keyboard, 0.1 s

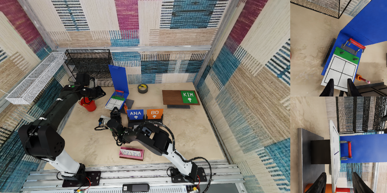R -218 680 452, -22 7 97, 6 -99 8, 45. L -298 578 516, 28 77 58, 90 -42 12, 24. Camera 784, -1 76 65, 100 1 0

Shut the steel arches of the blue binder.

R> z4 L> d12 f4 w12 k3 q7 l4 z5
